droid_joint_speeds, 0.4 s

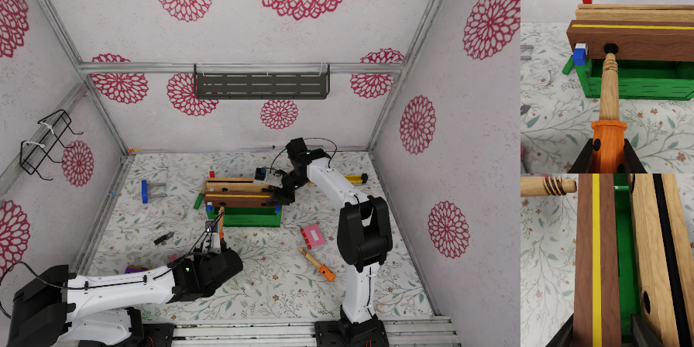R joints 17 114 98 -60 -35 -64, 382 -84 155, 4 61 -79, 100 -6 -1, 48. L joints -67 78 41 -20 -51 -50, 234 80 137, 86 -3 -52, -3 -100 0, 26. Camera -117 -51 881, 64 0 -77, -1 -100 -1

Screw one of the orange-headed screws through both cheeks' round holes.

[0.01, -0.04, -0.01, 0.01, -0.06, -0.03, 0.48, 0.00, 0.00, 0.00, 0.00, 0.00, 0.00, 0.99]
